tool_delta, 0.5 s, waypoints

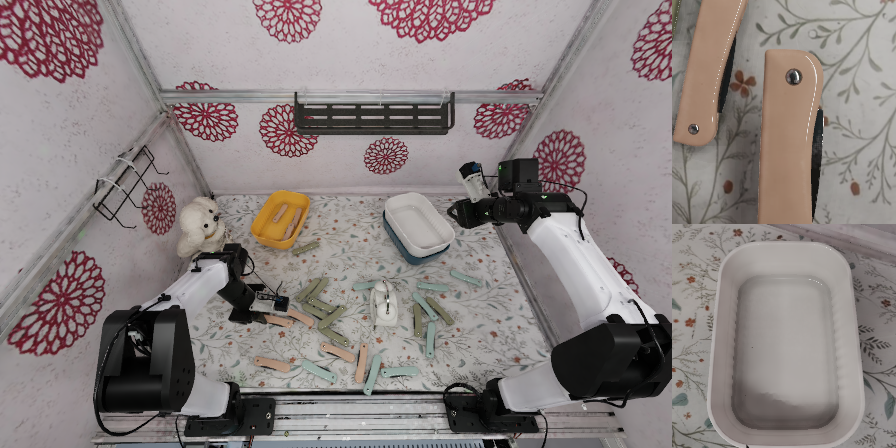R 323 521 484, -25 71 65, 93 0 36, 35. L -193 730 276, 32 94 -9, -19 -3 -98, 22. Camera 792, 0 77 64, 100 -1 0

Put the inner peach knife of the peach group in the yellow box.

R500500500500500500501 L497385440532497432478
